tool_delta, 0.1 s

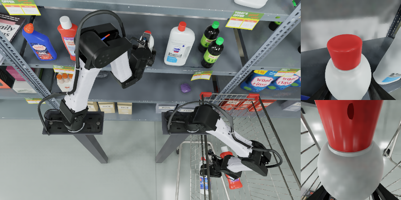R 442 1255 106, -21 96 -18, 98 20 -3, 64. L 44 730 612, 24 23 94, 97 2 -25, 61. Camera 476, 8 90 42, 100 -9 0

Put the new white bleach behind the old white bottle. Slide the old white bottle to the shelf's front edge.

R488501453500499501460 L534495484501501496459
